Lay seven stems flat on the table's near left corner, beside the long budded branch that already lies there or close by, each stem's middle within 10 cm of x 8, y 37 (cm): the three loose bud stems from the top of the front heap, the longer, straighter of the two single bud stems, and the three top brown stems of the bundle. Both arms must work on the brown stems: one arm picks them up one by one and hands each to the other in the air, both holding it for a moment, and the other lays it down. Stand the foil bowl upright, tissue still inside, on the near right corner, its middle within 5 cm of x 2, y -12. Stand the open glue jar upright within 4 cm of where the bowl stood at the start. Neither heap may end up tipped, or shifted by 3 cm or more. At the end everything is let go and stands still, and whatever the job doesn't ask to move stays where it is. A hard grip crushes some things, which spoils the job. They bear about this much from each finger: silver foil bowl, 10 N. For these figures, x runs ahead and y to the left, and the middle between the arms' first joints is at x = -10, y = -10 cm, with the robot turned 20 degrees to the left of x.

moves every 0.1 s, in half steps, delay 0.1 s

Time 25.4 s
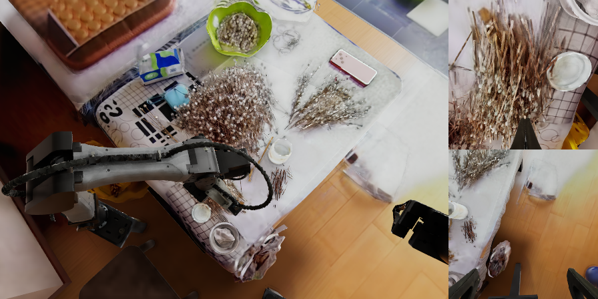C570 R590621260523588541588500452093 L487681291497600500431498427001

L442498553500474500500
L462492549501478496500
L466492547501478494500
L462496548501478496500
L451498556501476496500
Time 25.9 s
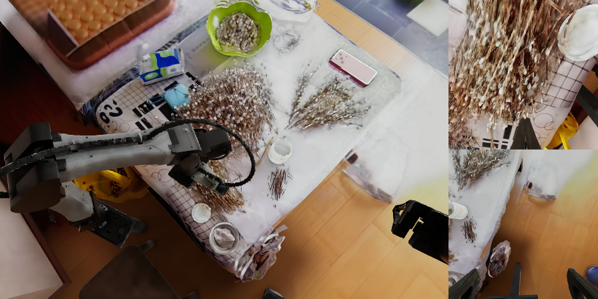C570 R590621260523588541588500452093 L476681300496600499444496417001

L464496547503482495500
L466496547503482493500
L463496551503482495500
L452496561503478495500
L463496551503484495500
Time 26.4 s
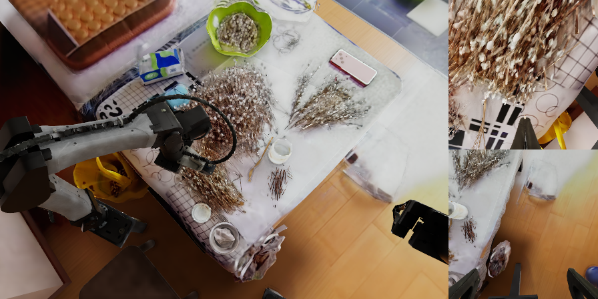C570 R590621260523588541588500452093 L465681311496600498461496408001

L464496547503486495500
L461498552503484495500
L450498562504480497500
L462498549504484497500
L464498549504486497500
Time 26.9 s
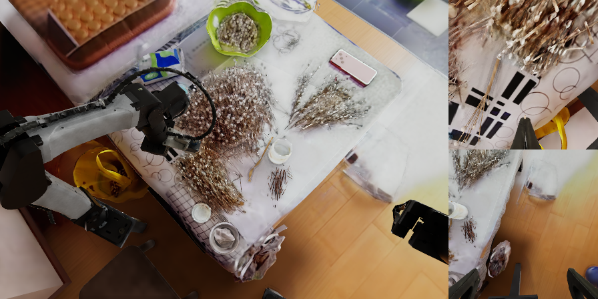C570 R590621260523588541588500452093 L454681322497600497477496403001

L461498552504484497500
L449500564506478497500
L461500556506484497500
L473516552506482497500
L478528549504482497500
